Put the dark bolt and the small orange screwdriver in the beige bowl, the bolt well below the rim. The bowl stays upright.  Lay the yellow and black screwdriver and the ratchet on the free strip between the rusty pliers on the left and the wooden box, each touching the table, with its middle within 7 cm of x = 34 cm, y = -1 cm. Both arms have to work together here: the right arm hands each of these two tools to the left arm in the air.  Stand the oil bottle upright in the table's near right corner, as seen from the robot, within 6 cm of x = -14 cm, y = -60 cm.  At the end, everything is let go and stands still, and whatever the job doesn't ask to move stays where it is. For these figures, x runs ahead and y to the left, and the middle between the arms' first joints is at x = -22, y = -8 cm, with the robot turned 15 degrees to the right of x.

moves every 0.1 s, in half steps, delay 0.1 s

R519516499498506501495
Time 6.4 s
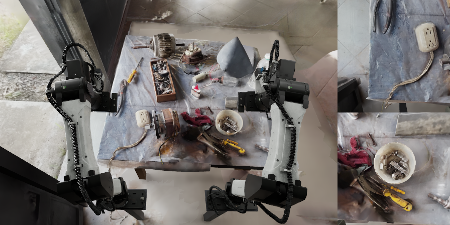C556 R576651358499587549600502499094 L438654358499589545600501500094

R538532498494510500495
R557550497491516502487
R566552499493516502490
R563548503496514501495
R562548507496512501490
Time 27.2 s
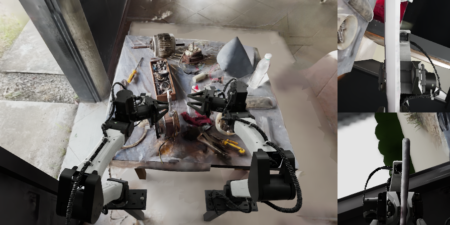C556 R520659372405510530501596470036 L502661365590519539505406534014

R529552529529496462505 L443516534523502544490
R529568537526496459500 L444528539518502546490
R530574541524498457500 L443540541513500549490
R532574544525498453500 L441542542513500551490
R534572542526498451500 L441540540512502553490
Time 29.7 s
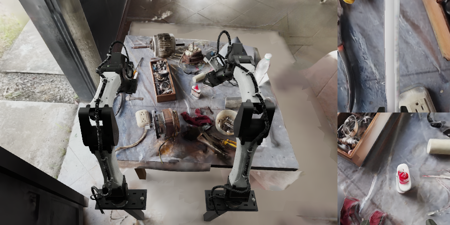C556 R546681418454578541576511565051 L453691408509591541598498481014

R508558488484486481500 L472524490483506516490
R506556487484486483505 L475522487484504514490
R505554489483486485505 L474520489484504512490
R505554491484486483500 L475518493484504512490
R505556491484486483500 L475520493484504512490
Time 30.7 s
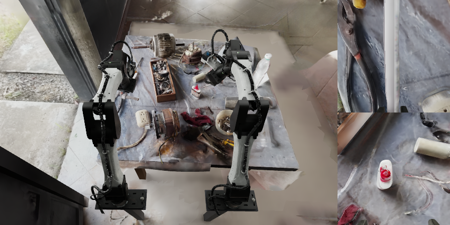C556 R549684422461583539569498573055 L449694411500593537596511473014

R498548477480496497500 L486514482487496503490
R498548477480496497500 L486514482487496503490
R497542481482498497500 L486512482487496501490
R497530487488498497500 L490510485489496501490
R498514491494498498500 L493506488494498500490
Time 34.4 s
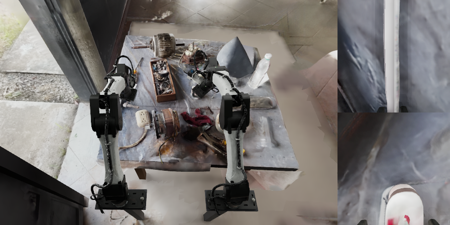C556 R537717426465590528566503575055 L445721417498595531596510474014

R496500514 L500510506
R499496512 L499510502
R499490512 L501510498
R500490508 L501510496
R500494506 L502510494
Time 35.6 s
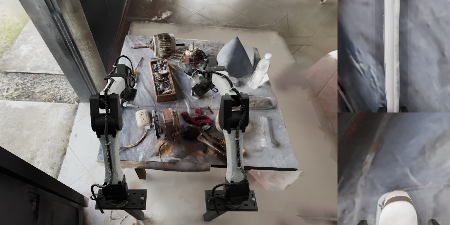C556 R537717427465589529568502574045 L444721418498594533596511474016

R501500498500500500464 L502510494496500499517
R501500498500500500476 L508512488492502498500
R501500498500500500476 L508512488492502498500
R501500498500500500476 L508512488494502498500
L508512488494502498500
L507512489494502498500
L505512489494502498500
L505510489494500498500
L505510489494500498500
L503510488494500498500
L503510488494500498500
L503510488494500498500
L503510488494500498500
L503510488494500498500
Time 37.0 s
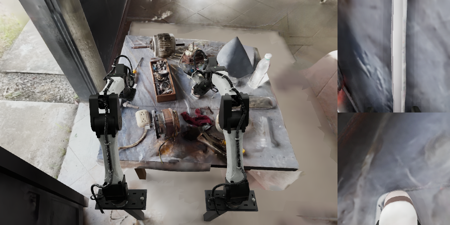C556 R537717428465589530568502574025 L443721419498594535596512475034

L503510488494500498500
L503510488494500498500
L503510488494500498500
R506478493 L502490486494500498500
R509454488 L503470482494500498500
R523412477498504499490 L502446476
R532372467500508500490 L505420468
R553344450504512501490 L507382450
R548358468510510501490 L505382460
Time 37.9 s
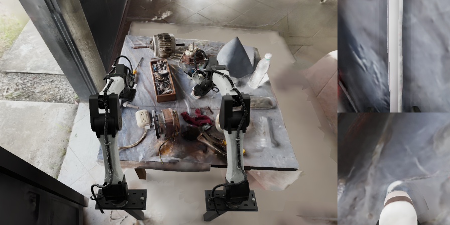C556 R538711423466590526568505573025 L444721415498596528596509474034

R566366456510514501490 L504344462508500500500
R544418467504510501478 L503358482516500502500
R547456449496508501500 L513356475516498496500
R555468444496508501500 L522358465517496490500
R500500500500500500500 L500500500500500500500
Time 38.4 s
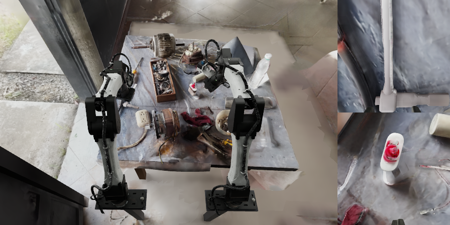C556 R547697417468589531573503568000 L444711408499597525596507473034

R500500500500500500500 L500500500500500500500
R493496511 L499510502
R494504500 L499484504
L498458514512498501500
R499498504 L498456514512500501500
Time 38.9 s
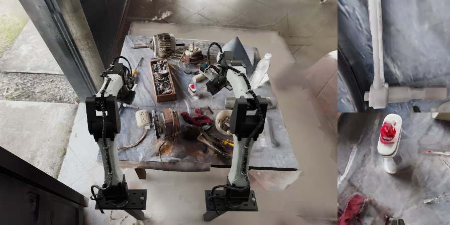C556 R549698415468590530574504567000 L445715405501598519596505473034

R499498504 L498456514512500501500
R484496512500508500515 L497438510512500501500
R470494519501516498515 L499420504512500501500
R457494528502524499538 L498402499512500501500
R453492535502526499527 L497392495512500501500
R462492539504528499513 L498392491512500501500
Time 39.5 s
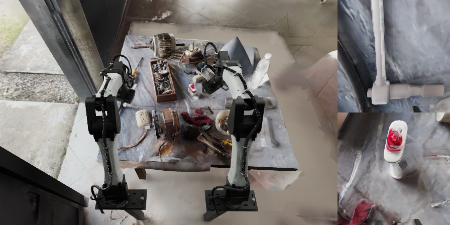C556 R544698415470591530577504563034 L445711406501598519596505473034

R475494539505528497500 L499400489512500501500
R490494530503522497500 L499416487510500503500
R492494529505520497516 L499426489508500502500
R493492527504516499516 L498428491508500502500
R490494522502516499508 L498428493510500501500
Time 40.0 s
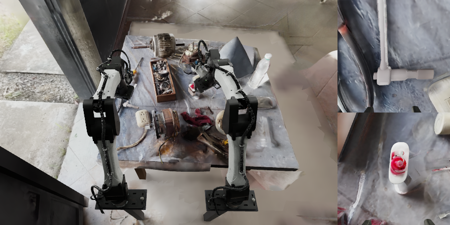C556 R538698418475591534585503553055 L445703404501598520596505473034

R487494524502514499500 L498428493510500501500
R486496521502512499500 L498428493510500501500
R488496520502512499500 L500424494510500501500
R494498515501510498500 L499430496512500501500
R498498514501508498500 L500438494510500501500
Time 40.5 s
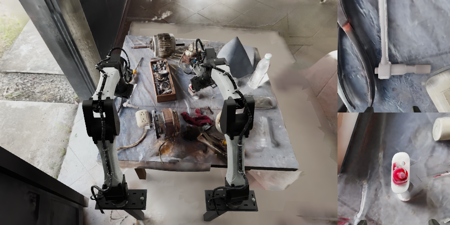C556 R535697421477590536587503548055 L445700404501598520596505473034

R501498511501506498500 L499442496510500501500
R502500507 L499446496510500501500
R502500507 L499444498512500501500
R502500507 L500446500512500501500
R501500504 L500450500510500501500
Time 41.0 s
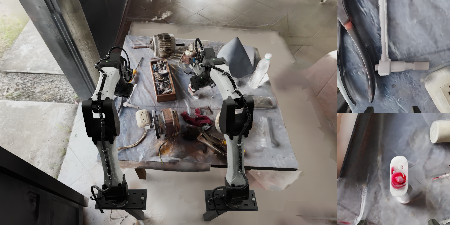C556 R535697422478590537588503547055 L445698403501598520596505473034

L499466502508500502500
L498488499
L499506498
L499512498
L498510499
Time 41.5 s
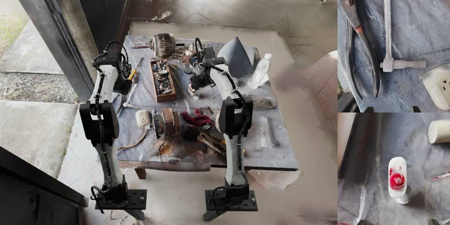C556 R535697422479591537589502546055 L445691403500597525596507473034

L498510499
L498510499
L498510499
L498510499
L498510499
L501510498
R495522511 L501510498
R490544520502502499500 L499508498
R486562529 L498506499
R484566535 L500506500
R485564531 L500506500
